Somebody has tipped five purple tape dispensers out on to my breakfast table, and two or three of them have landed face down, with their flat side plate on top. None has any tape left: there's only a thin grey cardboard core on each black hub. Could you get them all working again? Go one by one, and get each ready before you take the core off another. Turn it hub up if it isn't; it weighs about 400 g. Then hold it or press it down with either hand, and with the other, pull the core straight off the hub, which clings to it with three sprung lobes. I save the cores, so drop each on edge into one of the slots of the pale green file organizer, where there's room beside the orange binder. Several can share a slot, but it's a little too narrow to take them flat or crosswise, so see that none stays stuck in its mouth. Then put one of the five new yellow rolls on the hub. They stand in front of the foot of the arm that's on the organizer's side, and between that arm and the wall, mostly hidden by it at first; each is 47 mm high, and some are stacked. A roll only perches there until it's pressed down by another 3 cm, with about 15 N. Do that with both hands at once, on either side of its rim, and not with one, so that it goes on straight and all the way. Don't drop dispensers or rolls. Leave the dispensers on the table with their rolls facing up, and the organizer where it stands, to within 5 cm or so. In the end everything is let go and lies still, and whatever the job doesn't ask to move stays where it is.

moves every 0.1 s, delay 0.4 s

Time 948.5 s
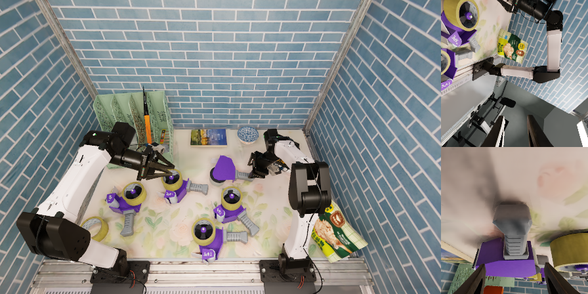C550 R537704382454588509493507400064 L465638342594534490535412533026

R489520504
R490521502
R491520502
R492518502
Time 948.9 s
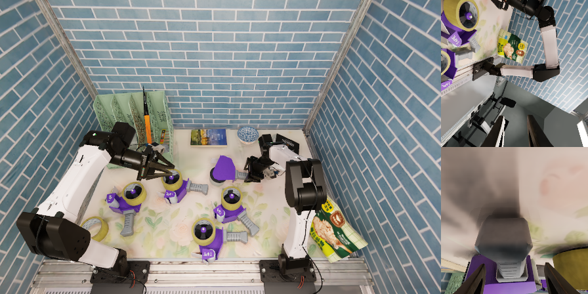C550 R534711382454588508493506400064 L465638342594534490535412533026

R495513502
R497509500
R499506500
R500505499
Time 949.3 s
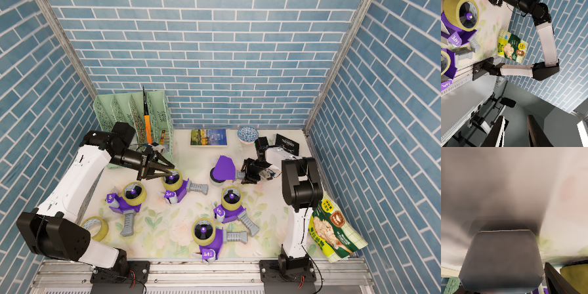C550 R531716383453588508493506400064 L465638342594534490535412533026

R500505498500501499460
R500505497500501499460
R500505497500500499460
R500504498500500499469
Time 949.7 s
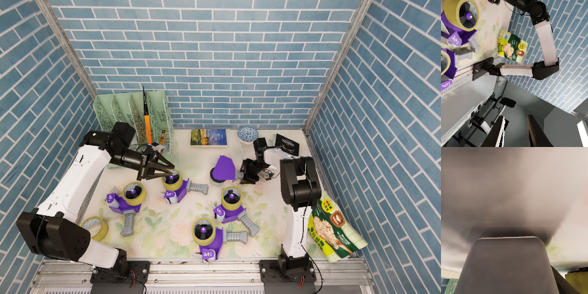C550 R530717384453588509493507400064 L465638342594534490535412533026

R500504498500500498469
R500504498500500499469
R500495498 L500501499
R499487498
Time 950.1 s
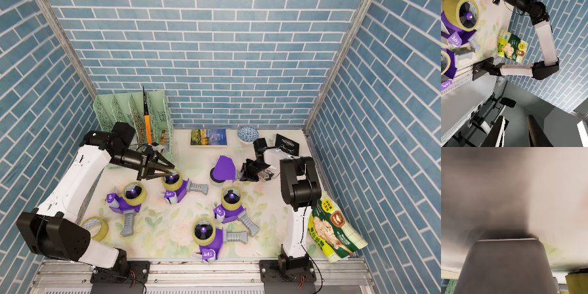C550 R530717384453588510493507401032 L465638342594534490535412533026

R500476498
R500465499 L501501498
R500448498 L501501498500501501500
R500434499 L501501497
R500413500505500502490 L501500497
R499397501508499504490 L501500497
R501395497513497506490 L501500496500501500500
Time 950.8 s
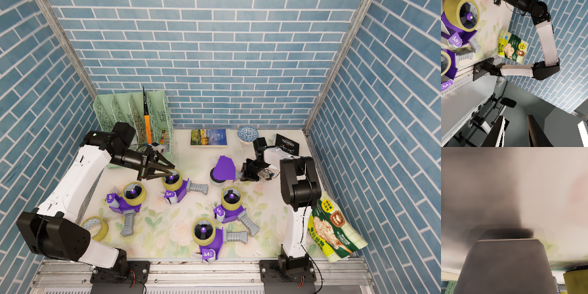C550 R531716382456590506492503400032 L466638342593534489536413533026

R503402490516494507490 L501500496
R503419485521489508490 L502500496
R501431486526485510490 L502500495500501499500
R498436489532482512490 L502499495
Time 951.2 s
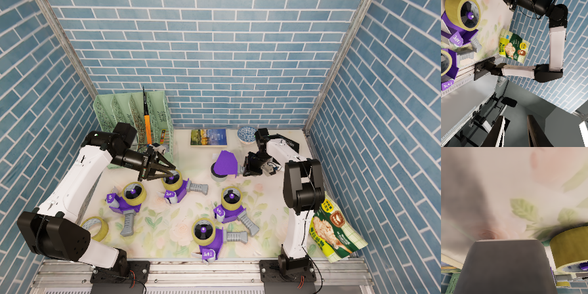C550 R532696383458590507492504400032 L466639342593535489536413533026

R494439490535480513490 L502498496501501499500
R491437493538478514490 L502498495
R488434496540477514490 L502498495501502499500
R486433495541477514490 L502498495
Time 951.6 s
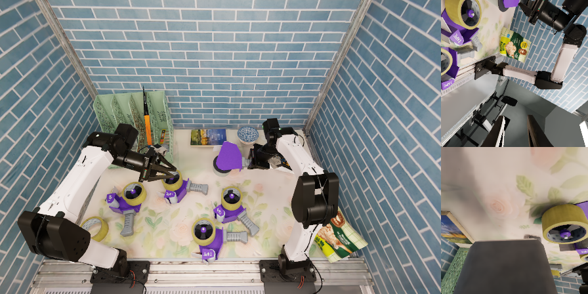C550 R536680377455588516501519402032 L466640341593535488537413533026

R484433493542477514490 L502498495
R482433490542477514490 L503499494500502500500
R480433488543477515490 L503499494
R476433487543476515490 L502499494501502499500
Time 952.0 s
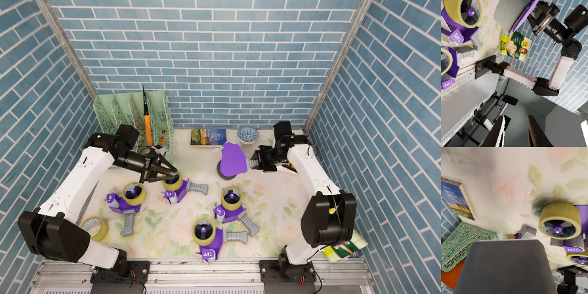C550 R537671372447579529514543411032 L467640340593535487537413532026

R473434485544476514490 L502499495
R469436484544476514490 L502499495501502499500
R467437483545476514490 L502498495
R463440482545476514490 L502498495
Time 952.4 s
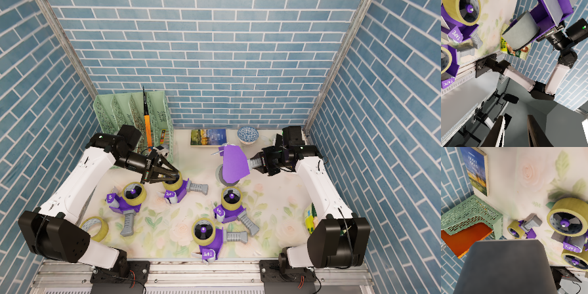C550 R534662367436566539524566429032 L468641339593535485538413532026

R460441481545475514490 L502498495
R459444481546475514490 L502499495501502499500
R459445481547476513490 L502498496
R459448481548477513490 L502498496
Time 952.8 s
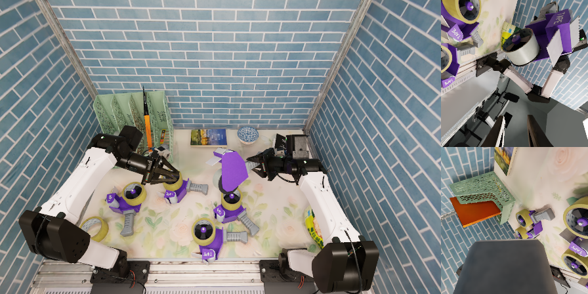C550 R528656363425549544528584454032 L469641339592535483538413531026

R460448481548477514490 L502498496
R461450483549477514490 L502498497
R462451483549478514490 L502498497500501499500
R463455484549479514490 L502497497
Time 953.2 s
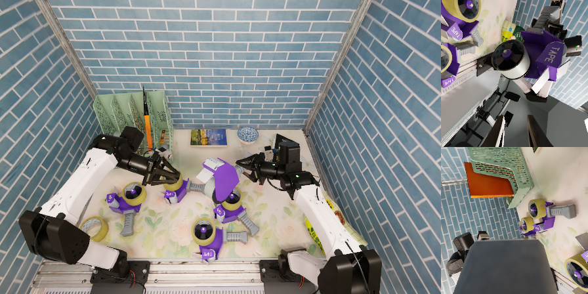C550 R516654358414532539528595483032 L469642338592535482539413530026

R464461484548479514490 L502497497
R466464485548480515490 L502498497
R468464485549481515490 L501498498
R473464485546483515490 L501498498
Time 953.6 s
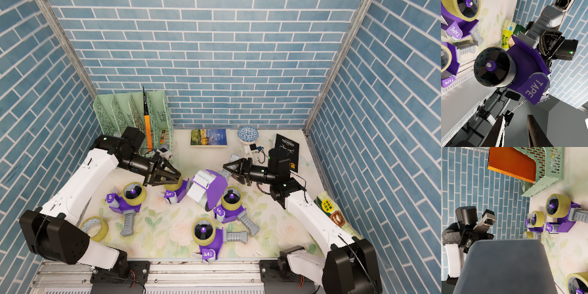C550 R504653355405516528521596516032 L470642337592535481539413530026

R477464485544485515490 L501497498500501499500
R484464486538488514490 L501497497
R489464488533490512490 L501497497
R496461490527494511490 L501497498
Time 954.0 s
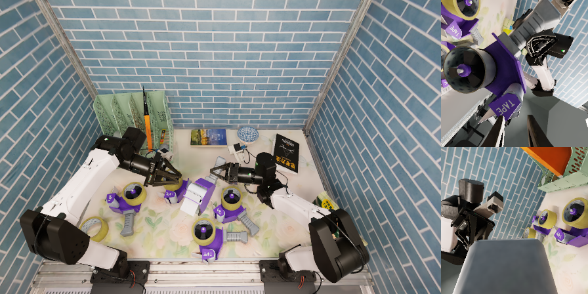C550 R492656353401503513509589545032 L471642337592535481539413530026

R499461493523496510490 L501497498
R500461495519498509490 L500497498
R500464496516499508490 L500497499
R500466497515499508490 L500497499
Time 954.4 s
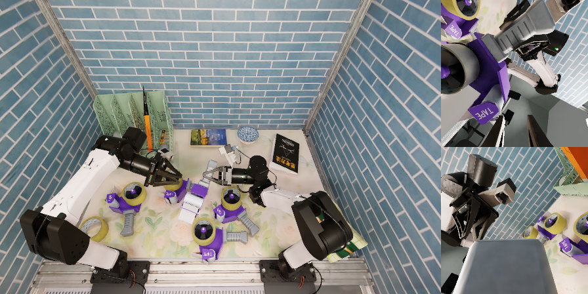C550 R488657351400497502499580560032 L471642337592535481539413530026

R500466498515499508490 L500497500
R500469498513500507490 L500497500
R501476498510500505490 L500498501
R501485497506500503490 L500498501
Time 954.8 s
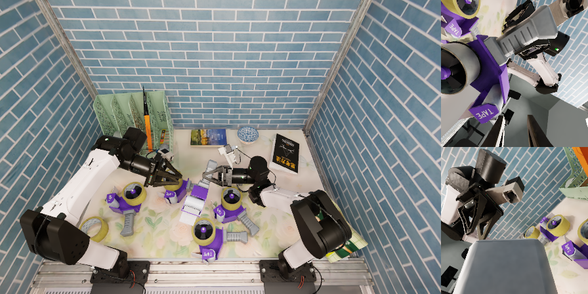C550 R488655350400495500496576564032 L471642336592535480539413530026

R502490498503501502490
R502493498
R501496499
hold
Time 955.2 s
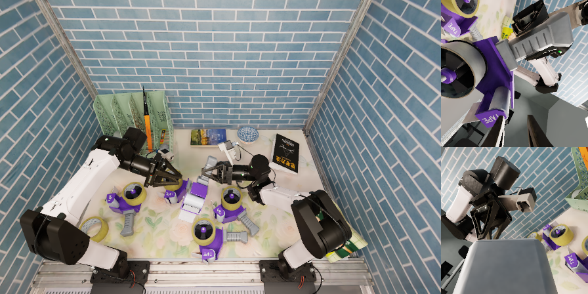C550 R487649350400490498492570571032 L471642336592534480539413530026

R500502502
R500503502
R500503502
R500503502
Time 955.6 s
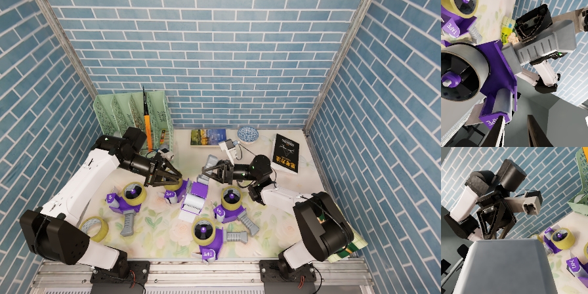C550 R488647349401489498491567574032 L471642336592534480539413529026

R500502502
R500502502
R500502502
R500502501
R500502501
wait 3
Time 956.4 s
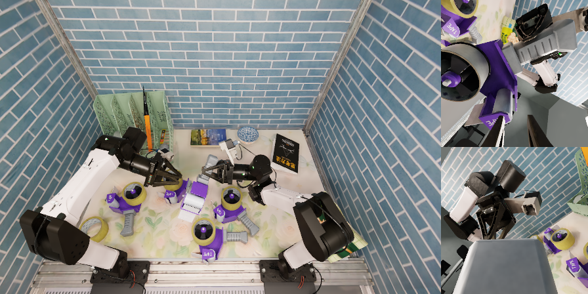C550 R488647350401489498491568573032 L471642336592534480539413529026

L504501499
L508502497501500500500
L516505494502500500500
L522509492503499501500
L520511496
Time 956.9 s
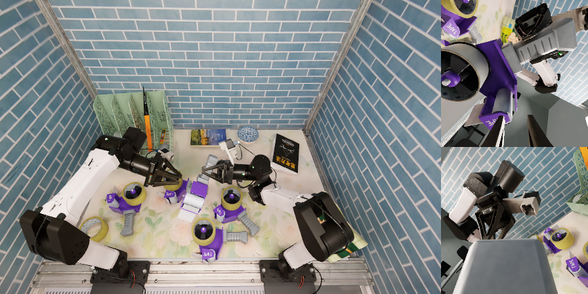C550 R488647350401489499492568573032 L471642336592534480539413530026

L516511504501497502500
L512511510501496502500
L511513509500496502500
L513514506500497502500
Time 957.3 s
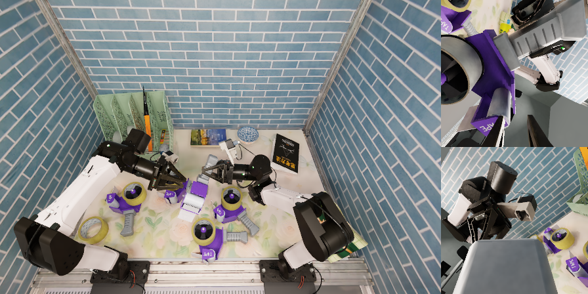C550 R488647350401489499492568573032 L477642331592533478538411526026

L513512504501497502500
L510510505501497502500
L509509505502497502500
L509510506501497502500
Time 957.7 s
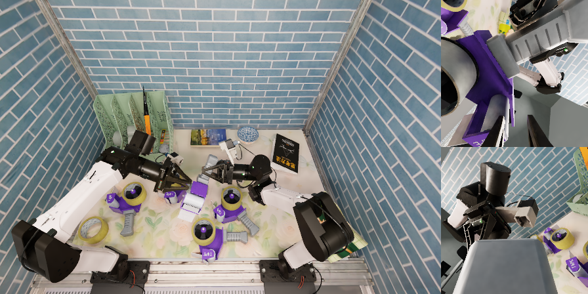C550 R488647350401489499492568573032 L480643332592533479538412527026

L510511504501497502500
L508510505501497502500
L508510504501497502500
L508510503501498502500
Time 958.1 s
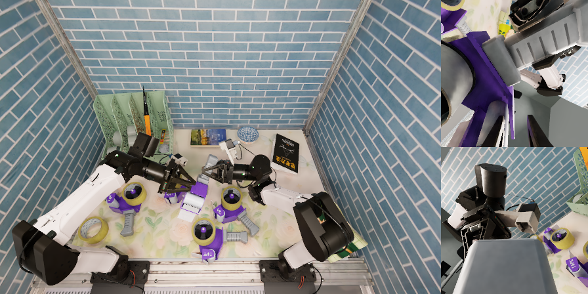C550 R488647350401489499492568573032 L483644331592533479538412527026

L508510502
L506509502
L504509502
L502509502
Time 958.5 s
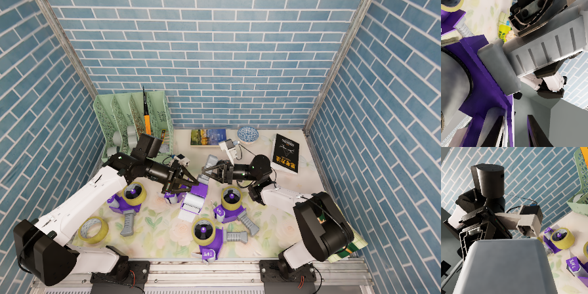C550 R488647350401489498491568573032 L485645332592534480538412527026

L502509502
L502508502
L501508502
L501507502500498501474
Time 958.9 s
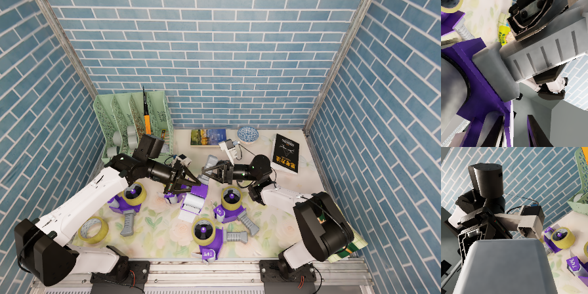C550 R488647349401489498491568573032 L486645332592534480538412527026

L501504502501498501474
L500501502501499500492
hold
hold
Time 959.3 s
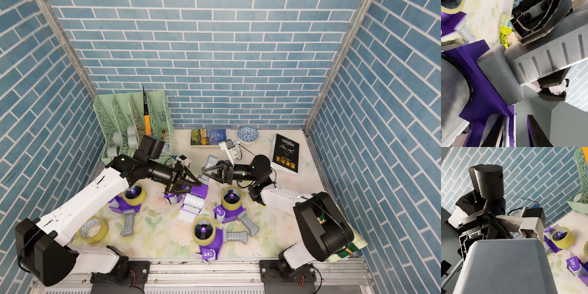C550 R488647350401489498491568573032 L487647332592535480539412528008

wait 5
R500500500500500500524
R500500500500500500524
R500500500500500500521
R500502497 L501494498500502497496
R499503496501497499500 L502491496500503496496
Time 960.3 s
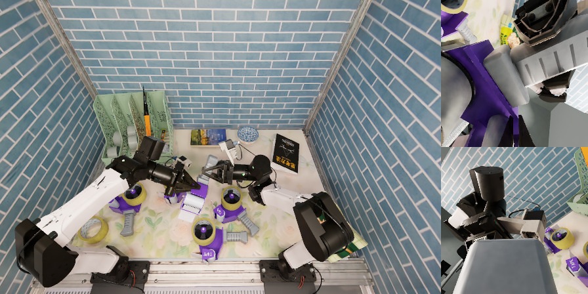C550 R488647350401489499491568573033 L487647332592535481539412528004

R499503496502497499500 L502491496500503496496
R508504497502497499500 L502491496500503496496
R517505497501497499500 L502491497500502496496
R532507498501499499500 L499491498500502499496
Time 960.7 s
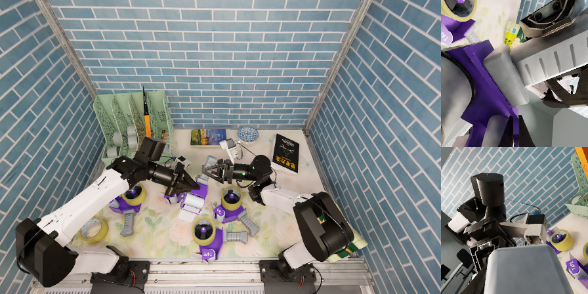C550 R488646350401488501492569572054 L486650333591538484542413528004

R544509498 L495491500501501501496
R544503506499504499500 L487492500502501506496
R539495514499507499500 L481493499503501510496
R527492515499506499500 L472508494504501518496
R519494513498505499500 L466525488504500526496
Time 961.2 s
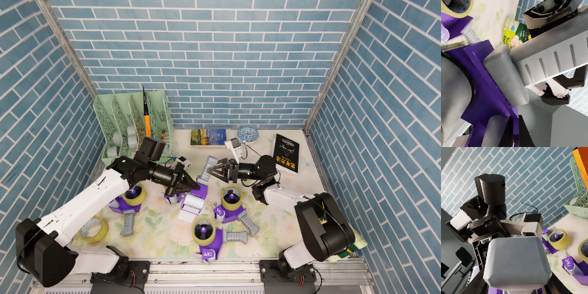C550 R496647352401488502493568573054 L486649332591537482541413527004

R509499509497502499500 L467544482504500532496
R503501505496500499500 L469554481504499536496
R500502501497499499500 L472557483506499537496
R500502501497499499500 L474560482506500537496
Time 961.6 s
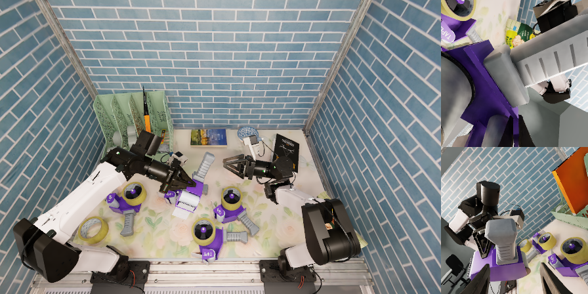C550 R508644357401487511500566575054 L481646332587546482549415521004

R500502501497499499500 L474560485507499537496
R500502501 L473560490508497538496
L473559493509496538496
L474557498510495538496
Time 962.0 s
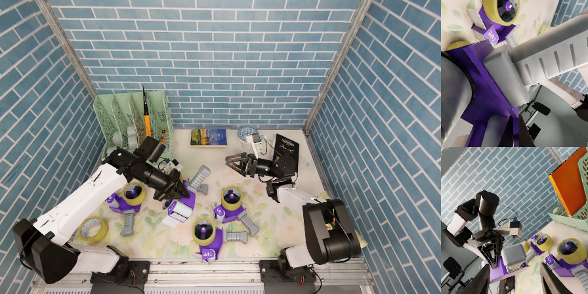C550 R508644358402488512501566575054 L476661327569570483572433516004

L475557502510494537496
L475558505510494538496
L475554507510494536496
L475547508511494533496
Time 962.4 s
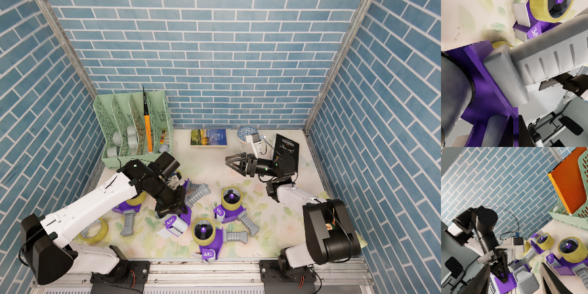C550 R508644358401489512501568574054 L473676321544589486590457509004

L475535509510494527496
L474526509509495523496
L474517508508495519496
L474512506506496517496
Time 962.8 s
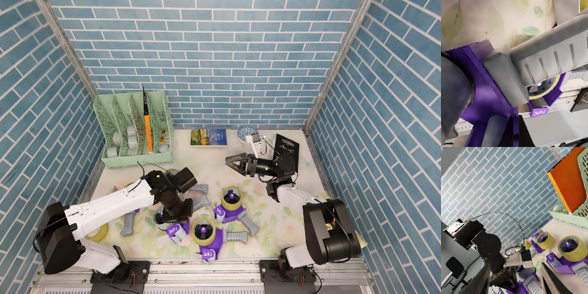C550 R508644358401489512501568573054 L473692319519598490598482506004

L473509503505496515496
L473508502504497515496
L473508502504497515496
L473508501503497515496
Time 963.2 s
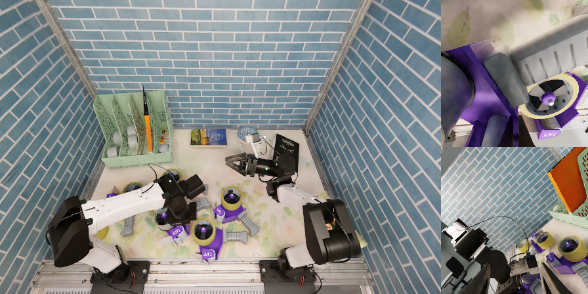C550 R508644358401489512501568573054 L473696321512599495599489507004

L476507502503498513496
L479505501503498511496
L484502502503499509496
L490501503502500506496
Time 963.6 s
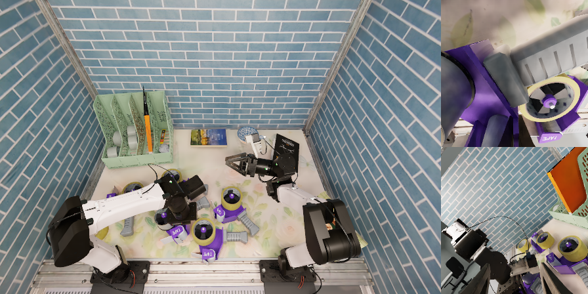C550 R508644358401489512501568573054 L472697321509599497599491509004

L495500503502500503496
L498499502
hold
hold
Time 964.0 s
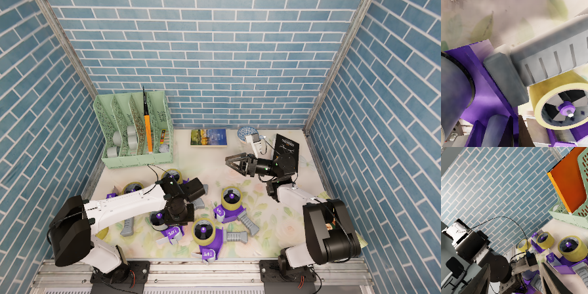C550 R508644358401489512501568573054 L467698321500600498599500510004

hold
hold
L501506500
L501513500
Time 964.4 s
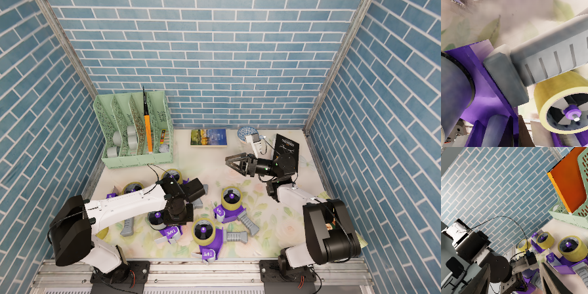C550 R508644358401489512501568573054 L466698322499600499599501510004

L501522500
L502528500
L504527502
L506523503
L507518504501500497496
L507516504501500497496
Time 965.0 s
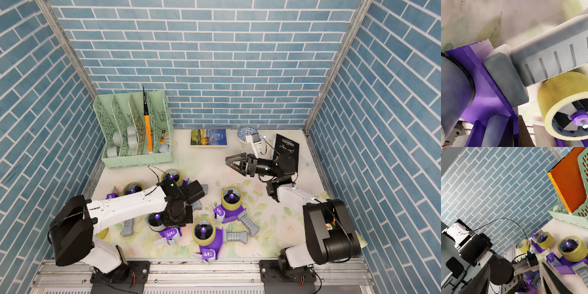C550 R508644358401489512501568573054 L465703321498600498599503510004

R500499500500500500460 L506516503
R500498500499500499460 L505516502
R499496500499500498464 L504512501
R499495499498500497485 L503508501
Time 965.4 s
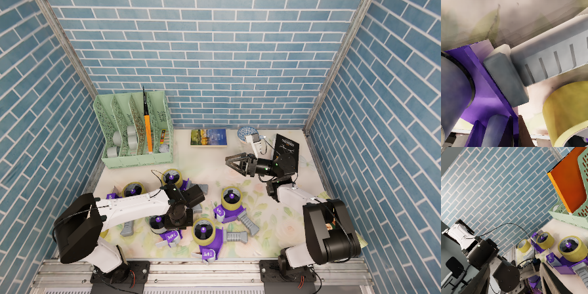C550 R508644358401489512501568573054 L466709321498600499599502510004

R496495497498500495500 L502506500
R494497495497500494500 L501506500
R490504494496501492500 L501505499499500500522
R486510493494501491500 L501505499499500500522
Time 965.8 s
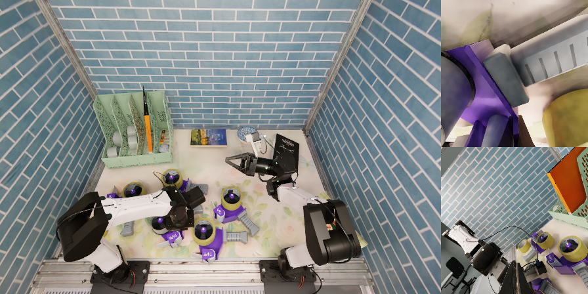C550 R508643359401490512502569573000 L466712321499600499599501510004

R483517493492501489500 L501505499499500500517
R483521494491502488500 L500505498
R481525493491503485500 L500495498
R480529490490503483500 L500486498
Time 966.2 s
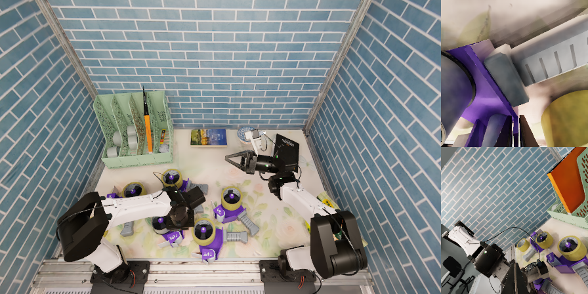C550 R506640357401495512505569572000 L466712322499600500599501510024

R478532488490503480500 L500469498
R478535487489504479500 L500452498
R479537487489504477500 L501446499502505497500
R480539487488504477500 L497448497504509495500
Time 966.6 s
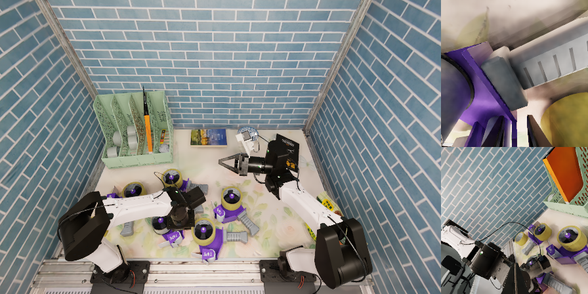C550 R500644355401507512514573567000 L466712322499600500599501510025

R481540488488504476500 L487461495507516495500
R481544489488504475500 L482470497510522494500
R482545489487504475500 L478479500513526493540
R483543489488504475500 L476486501515528493540
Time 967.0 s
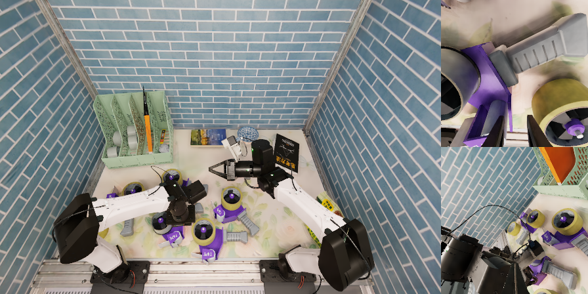C550 R492650351404526513529575560000 L468700323502600502600498508025

R483542488488504476500 L476490505516529492540
R484541488488504476500 L480491508517529491526
R484541487488504476500 L483491510518530489516
R485540487487504476500 L485491508518531489500
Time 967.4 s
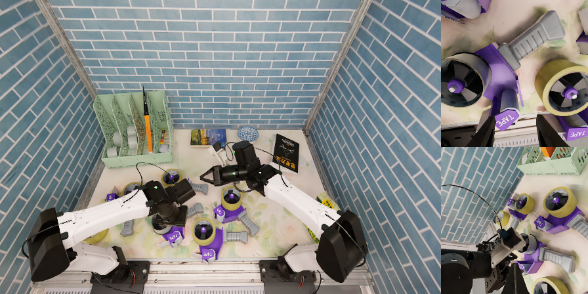C550 R484660348413547511546573551000 L461693320510599510599492486065

R486540486487504476500 L487492507518533488500
R487540486487504476500 L489491506518534488500
R489541485487504476500 L490492506518535488500
R490541484487504476500 L492492505519536487500
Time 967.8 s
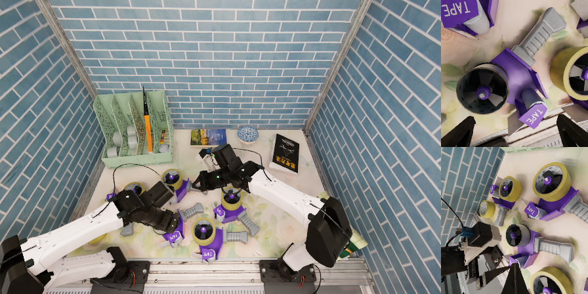C550 R476669344425565507561566544000 L451692322521596521592488462090

R491541483487504475500 L493493504519537487500
R492541483487504475500 L495492502520537487500
R496539484488503477500 L499493501520537487500
R501538484489503478500 L500495498519537488500
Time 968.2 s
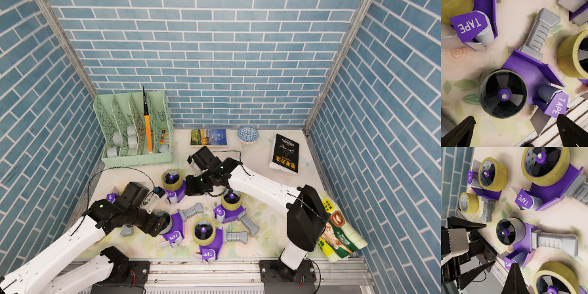C550 R469678342439579501574556536000 L442693324535590526579487440090

R505535486490502480500 L504499497518534488500
R506531487491502482500 L506500497517531489500
R508526488492501485500 L510499497516526489500
R510522488493501487500 L510496498514521490500
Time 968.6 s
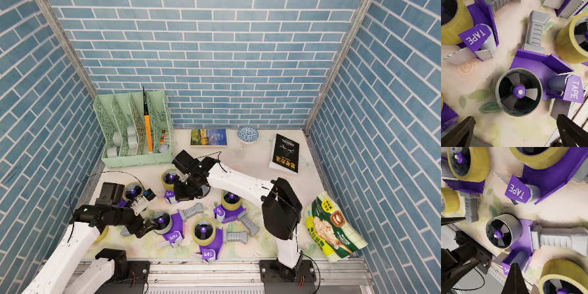C550 R463687339454589494584545529000 L436694325549582528561490421090

R510516489495500490500 L510493499512514492500
R508513490496500492500 L509491500509509493500
R507511490497499493500 L508491501507505494500
R506511491497499494500 L507491502505503494500
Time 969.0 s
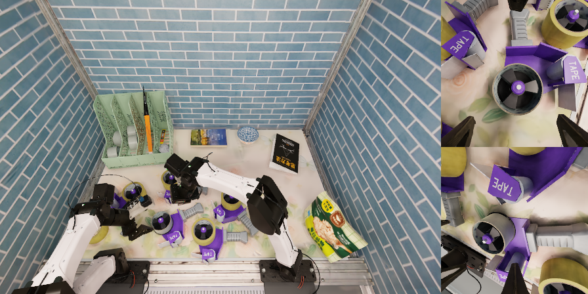C550 R462693338464593490589537525000 L435697325560577522541494409090

R506511491497499494500 L507491501504502495500
R506512491497499494500 L506492501504502495500
R505510492497499495500 L505493501503501496500
R504506495498499497500 L504495501502501497500
